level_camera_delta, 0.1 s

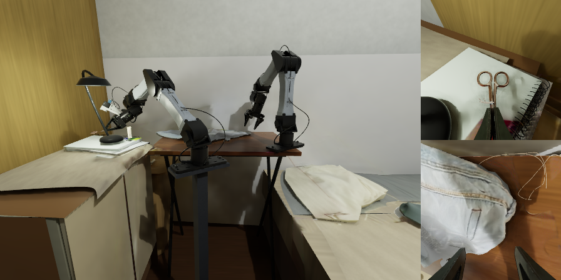R 241 206 1161, -32 95 0, 95 32 2, 61. L -522 185 959, -76 51 -40, -46 0 89, 6. Camera 262, 0 24 97, 100 0 0

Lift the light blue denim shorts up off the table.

R500502500498502501501 L490501488495494505494
